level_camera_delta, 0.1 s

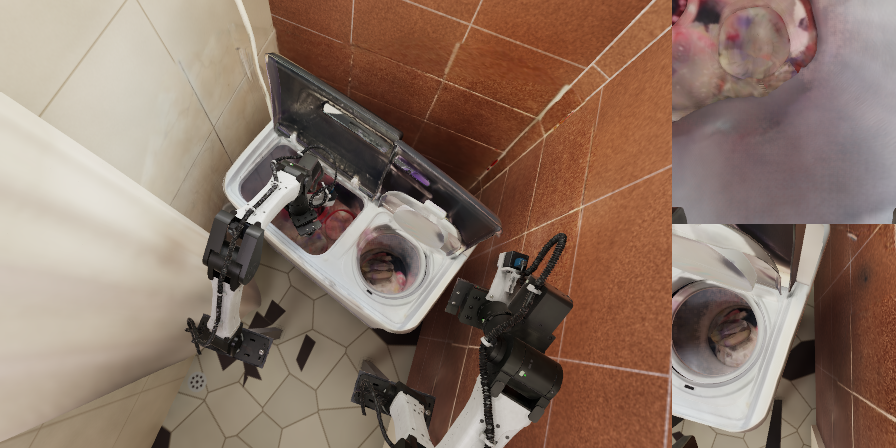R 288 679 53, 18 87 45, 94 -2 -33, 94. L -97 981 293, 4 98 -19, 49 -18 -85, 94. Camera 1392, 0 96 28, 100 0 0

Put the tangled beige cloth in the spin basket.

R500500500 L505568516504493494501
